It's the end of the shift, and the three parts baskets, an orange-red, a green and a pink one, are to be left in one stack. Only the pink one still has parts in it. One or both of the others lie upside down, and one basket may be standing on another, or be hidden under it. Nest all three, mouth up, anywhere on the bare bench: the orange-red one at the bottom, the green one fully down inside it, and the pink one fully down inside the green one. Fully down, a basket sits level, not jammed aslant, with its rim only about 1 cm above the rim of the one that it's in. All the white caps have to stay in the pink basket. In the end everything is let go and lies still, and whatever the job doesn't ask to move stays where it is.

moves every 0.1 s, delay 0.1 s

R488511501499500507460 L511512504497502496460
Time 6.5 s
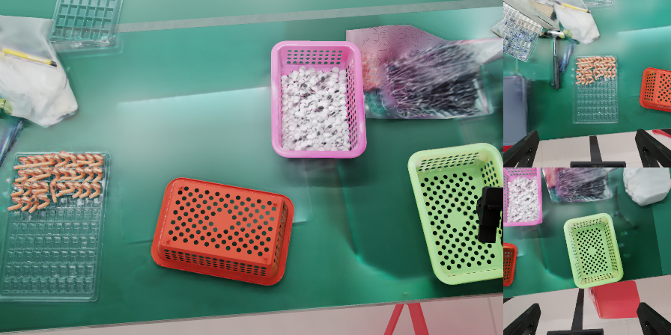C570 R585685304502588547600502493094 L405681305502588548600498499094

R475522503497501514460 L522525507493504493460
R453540505496501526469 L542546513487508486460
R435548507496501535488 L556560519483510480460
R425552509498502539494 L564568522481511476460
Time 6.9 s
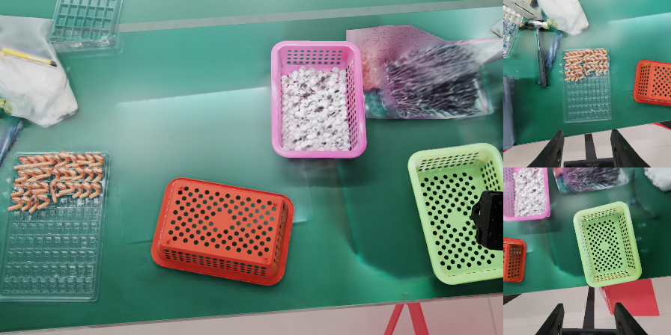C570 R575698304486591539598518491045 L415694308514592536599488491028

R421549514499504539500 L567568524481511475472
R420546517501505536500 L568565524482510474489
R421543521502505534500 L570563524482510474500
R422542523504505529500 L570562523482510473500
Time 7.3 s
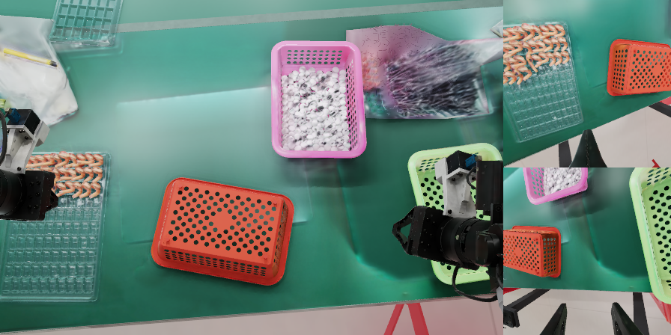C570 R551721304458585532587548486044 L435718315538592510592464485000

R423540525505505526500 L570561522482511473500
R433532525505505520500 L556545516486508477500
R445524525506505516500 L543528511490506482500
R466505524507505512500 L527504508497502487500
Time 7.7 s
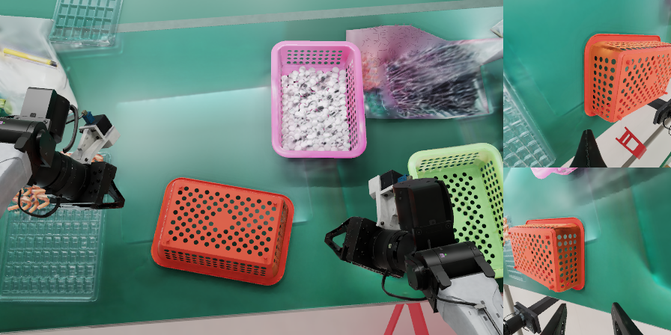C570 R530738305445578531577561482044 L452739319555582488581443486000

R482494520507504508500 L517492507500501491500
R492490514505503505500 L510490502500501494500
R495493508503502503500 L508492500498500496500
R496496504 L507494499498500497500
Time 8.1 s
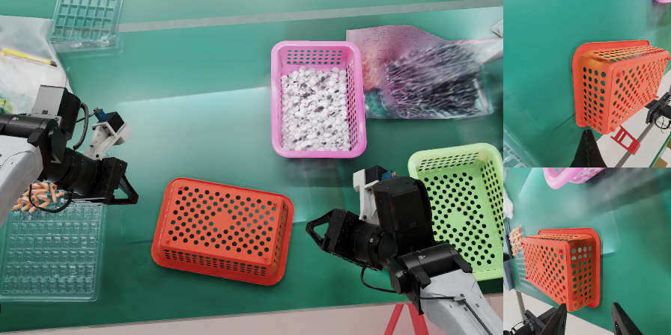C570 R526737310442573537572567483044 L454738322560580490578439485000

R497497502 L506495498498500497500
R497498501 L505496497497501498500
R498499500 L503498497497500499500
L501499497
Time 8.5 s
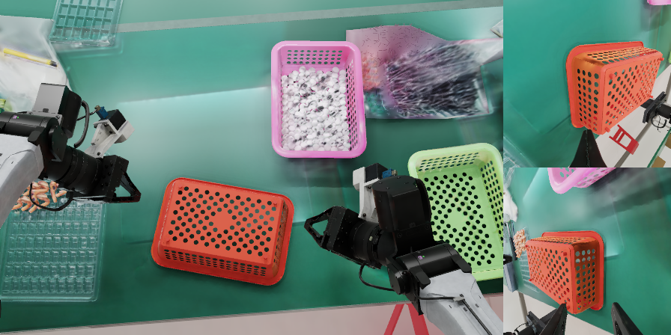C570 R526736311441572538572568483044 L456736322561578489577438485000

L500501496
L499502497
L499502498
L500502499
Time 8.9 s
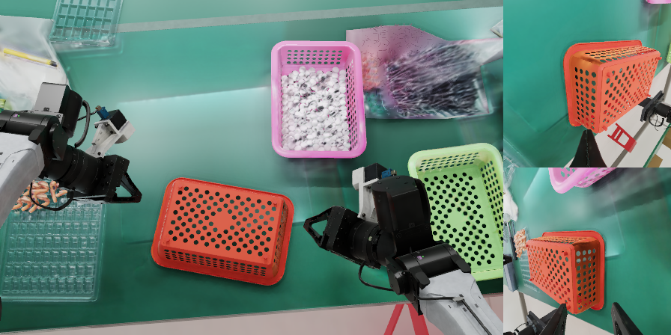C570 R526736311441572538572568483044 L456736321562578488577437485000

L500502499
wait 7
R496514500 L502511498
R492529500501499501500 L504520498
R487545500 L510536496
R486552500 L514546498502501499500
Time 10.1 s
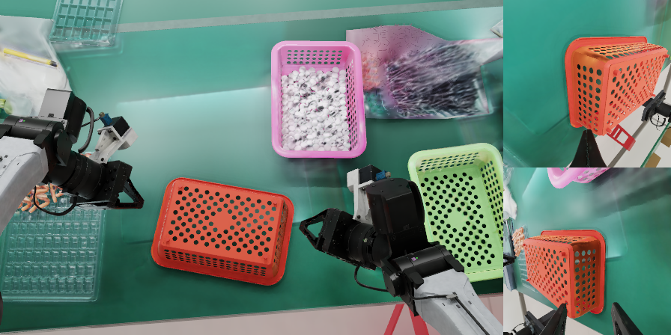C570 R523747308441573534572567483044 L458744318561578485577437487000

R482534507503501501500 L518539501504500499500
R480515513506502502500 L521527506505500499500
R479500516507503502500 L522509510507499498500
R481498513504503502500 L521502511506499498500
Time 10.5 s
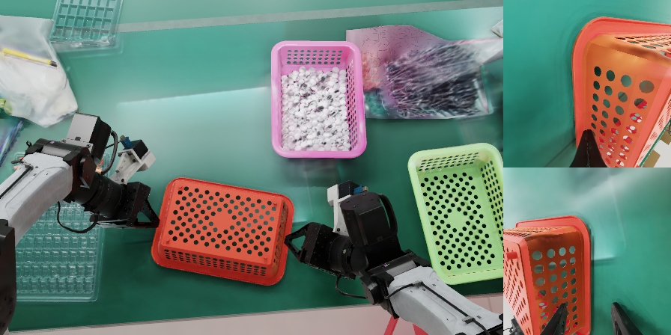C570 R518754309441573535573567484044 L463754316560578484577438486000

R487497511502503502500 L515499507504498498500
R487497508 L515497504503500497500
R488492505502499502500 L516496501503502496500
R487487504502498502500 L516495500503503496500
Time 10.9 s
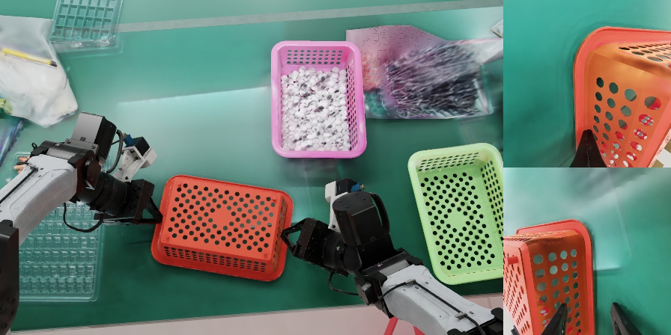C570 R518754311443573538573566481043 L462755318559580487579440489000

R486478503502497503510 L516495500503503495500
R485468503502497503510 L516495500503503495500
R481458502503496505513 L516494499503503495500
R476449503504496508508 L515494499502503495500
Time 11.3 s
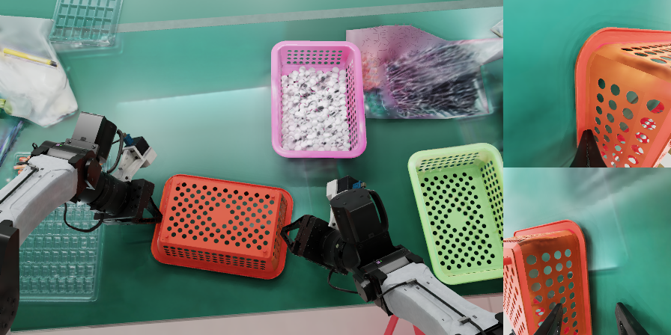C570 R518751311447576538575563479055 L462755318558581488580441489000

R469448503506495517510 L514493499502504494500
R464451503507495526507 L514493499502504494500
R459458502508494535500 L514492499502504493500
R454462500509492542500 L514492499502504493500
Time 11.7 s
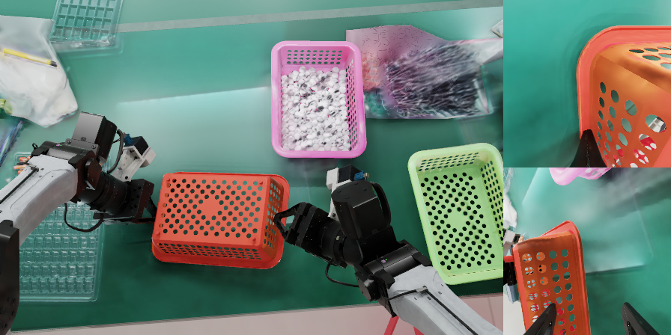C570 R514740315439565544565574481064 L461756318556582489581443489000

R455465497509491543490 L515491499502504492500
R456466496508490541490 L515491499502504492500
R463470492506489532481 L515491498502505492500
R469475488503489523486 L515490498502505492500
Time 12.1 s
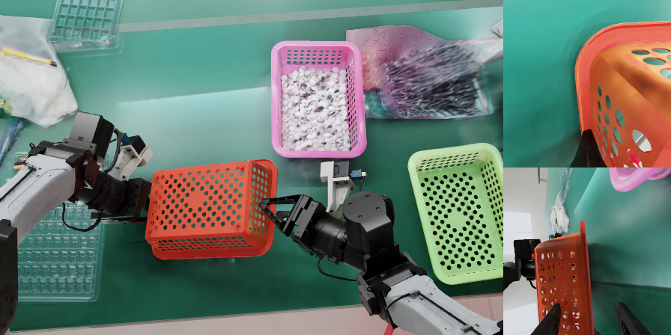C570 R505731319420533550533594490049 L460756319556582489581443490000

R475468485502490516487 L501486501502505492500
R480459484501491512493 L487481504502505492500
R474455489501493512491 L468466508502505493500
R468449497502495513494 L454454513503504494500
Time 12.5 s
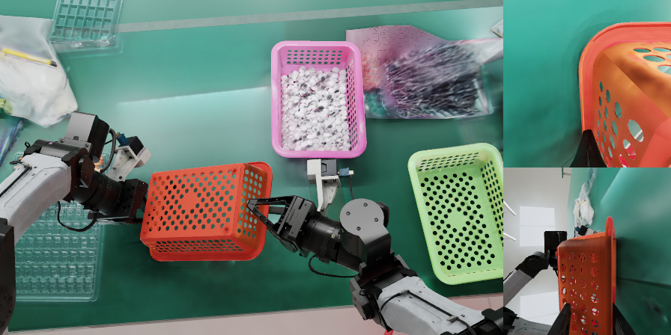C570 R498722315413522545521598493034 L458753319559579487579439488000

R463452504503498516489 L449453512503502497500
R465459508503500517491 L455457504501503498500
R472472510502502516487 L475470495500505498500
R479478512502503515491 L489480493500505499500
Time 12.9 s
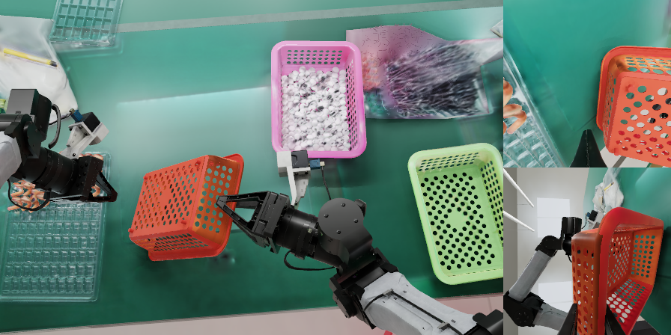C570 R485712314409509540508600495019 L442742324561578490577438488000

R487481511503504511486 L497488493500504499500
R492485509503504508490 L498490497
R498489508501503504494 L498491500
R501498507499503501500 L498491502
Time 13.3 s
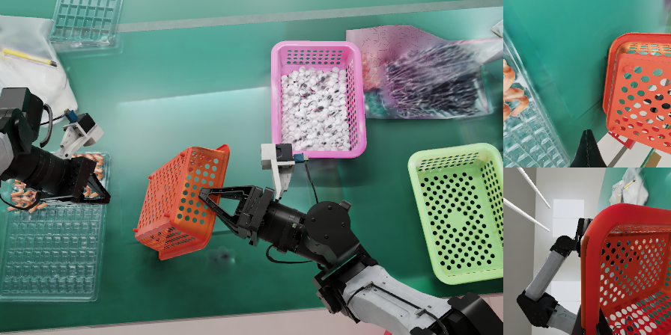C570 R481707316409500541499600498008 L442741322561578486577437487000

R502485506499503498500 L498491503
R501474505499503495500 L499492503
R502476505499503495500 L500494502
R502480503501502497500 L500496501
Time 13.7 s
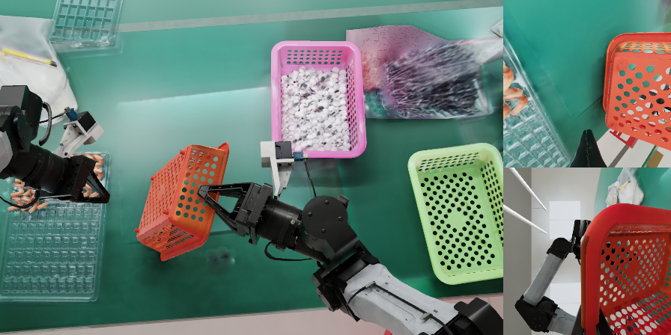C570 R481702317409504542502600495008 L442740322561578486576437485000

R502490503 L500496501
R502496503 L500496501
R501492503503502500500 L500497501
R501488503505502501500
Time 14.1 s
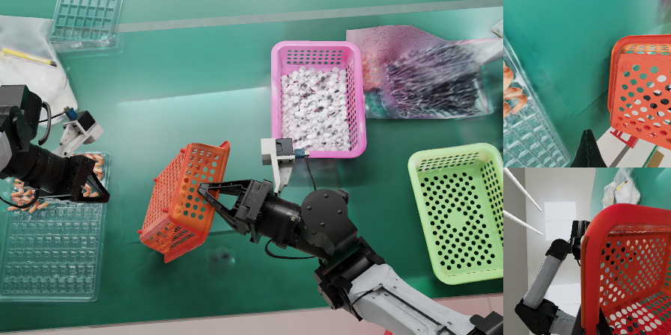C570 R481704317409507542505600493008 L442739322561578487576437484000

R501487503505501502500
R501487502504501502500
R501488501503500502500
R501490501503500502500
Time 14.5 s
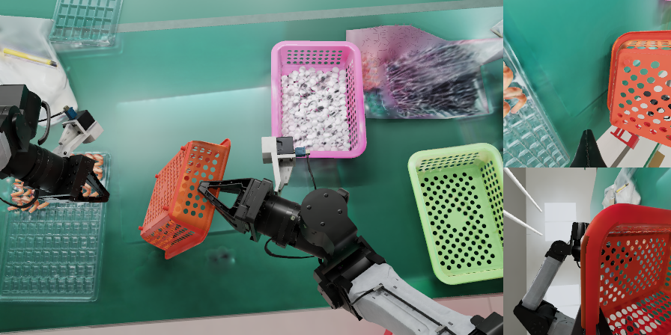C570 R482702317410506543504600495008 L442739322561578487576437484000

R500495501
hold
hold
hold
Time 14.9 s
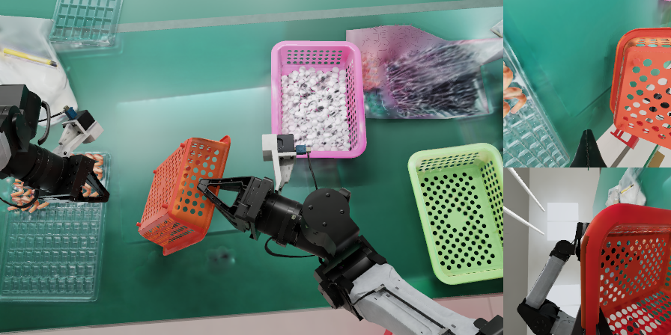C570 R482701317410504543503600497008 L442739322561578487576437484000

hold
hold
R500502500
R500503500
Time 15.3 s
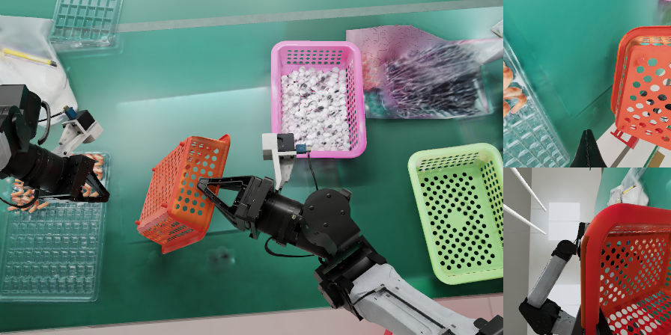C570 R481700317410503543503600498008 L442739322561578487576437484000

R500503500
R500503500
R501499499499500496500 L496487499502499502540
R502495498499499492500 L492474496503499503540
R504489496499499485500 L485471493507497507536
R507483492500498480500 L478474489509496510512
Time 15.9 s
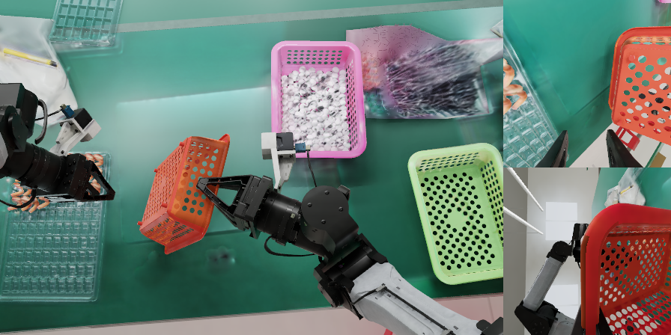C570 R481699317410508542508600497008 L441734323561579492577439483044

R510489489500496473500 L481489489506497510506
R512502488498496468500 L487504491501498507500
R515522486494496461500 L493512496498500505500
R518534483492496457500 L495513496497500504500
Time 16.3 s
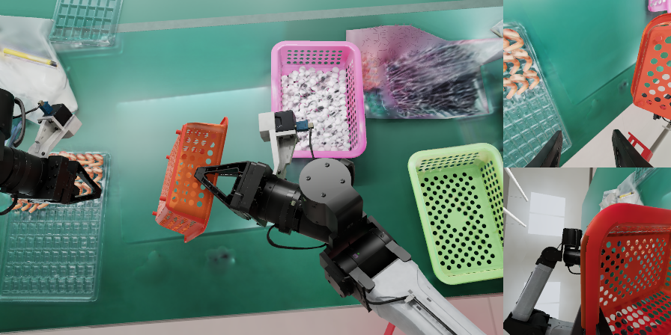C570 R482688317412524540528596505008 L437728321557582499580444480050

R522542480493496452500 L495511497498500504500
R523546477493495448500 L496511497498500503500
R525558475493495443500 L496510497497500503500
R531565474492495440500 L497508498498500503500
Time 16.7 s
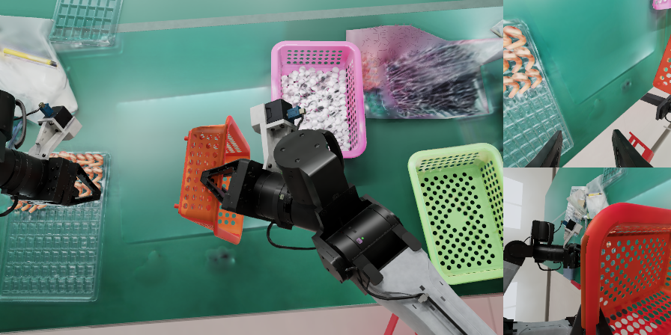C570 R484690314427556538563577508008 L437730320556583499581445480050

R537571473493495438500 L498506499
R541569474494495438500 L499505499
R544570475495495438500 L500504499
R545569476496495438500 L501503499
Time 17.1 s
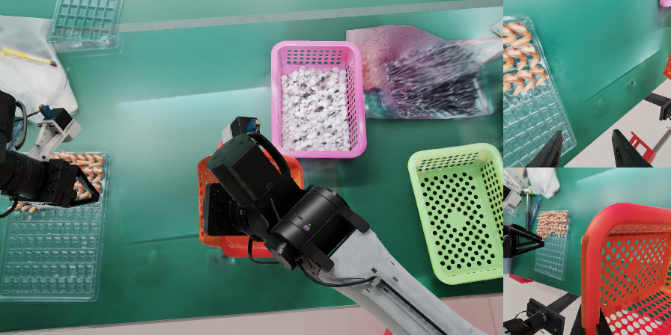C570 R488710308468589533595530513008 L436731320554584498582447481050

R547571478497496439500 L501502499
R547570480499496441500
R545562483500497448500
R541553487501497456500
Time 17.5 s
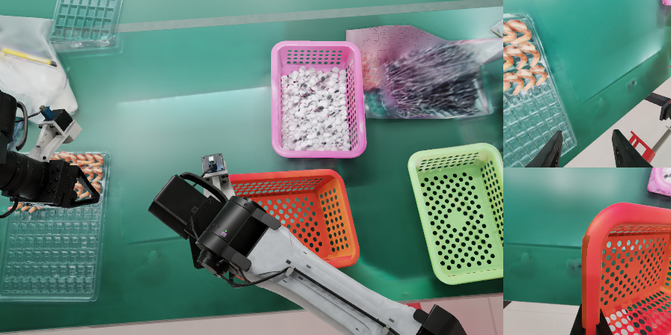C570 R493730303506595531597488519008 L436731320554584498582447481050

R537544491501499466500
R535541491500500472500
R532536492500501478500
R526532493500501483500
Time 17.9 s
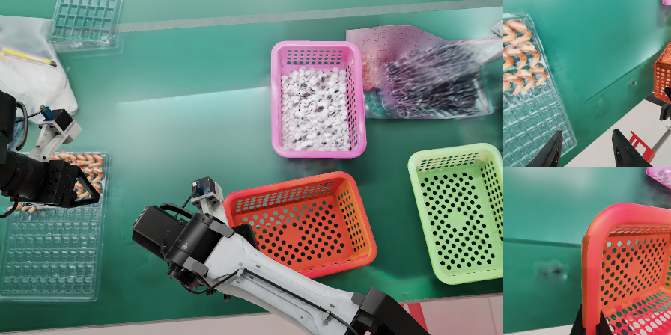C570 R497743303524591532592468521008 L436731320554584498582447481050

R522524493500501487500
R521520493499502489500
R522517494499502489500
R521515493498502489500
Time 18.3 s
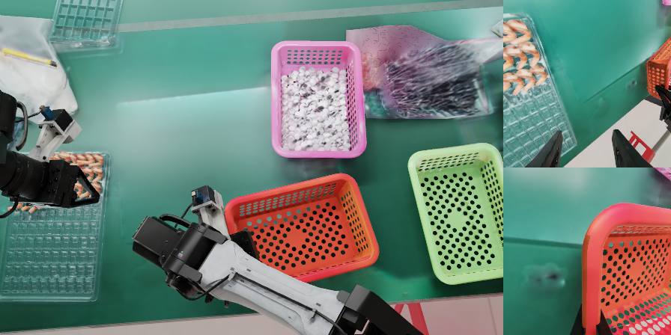C570 R497746302525590534592466522008 L436731320554584498582447481050

R522514493498502489500
R522513493498502488500
R523512493497502488500
R523511493497502488500
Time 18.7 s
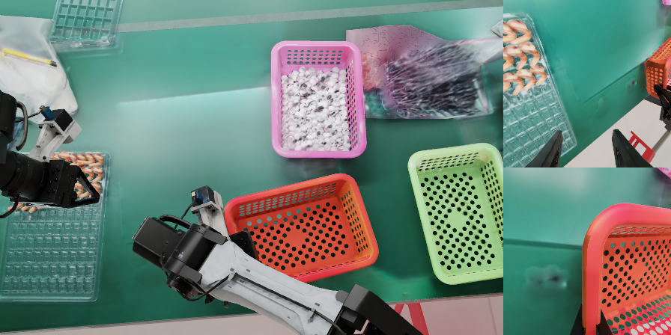C570 R497747302526590535591465521008 L436731320554584498582447481050

R521509492497502489500
R518504493498502492500
R517503493497501492500
R516503493497500492500
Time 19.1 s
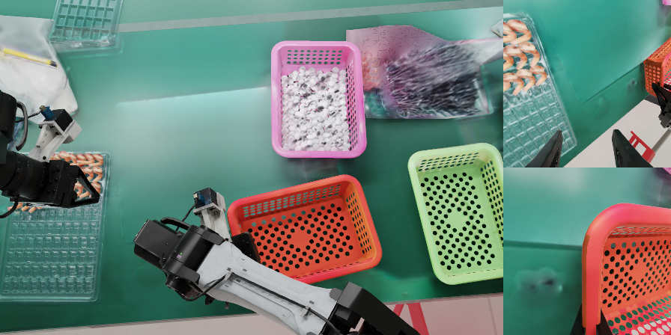C570 R498748302528589535591463520008 L436731320554584498582447481050

R516503493496500492500
R516502493496500492538
R516501492496500492538
R513499494497500494522
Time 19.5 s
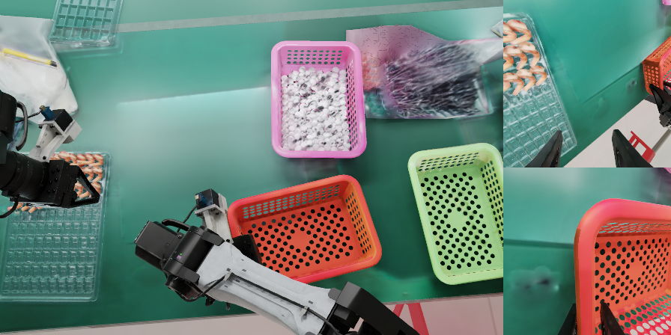C570 R502750301534588533589459520044 L436731320554584498582447481050

R504493498
R497486498
R493481497
R487468494
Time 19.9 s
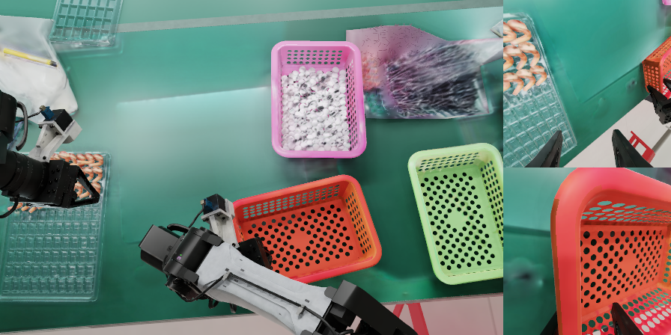C570 R504749300538587531587455521045 L436731320554584498582447481050

R481456492501500504500
R483446490501501504500
R491443489500501503500
R518451489500511506505
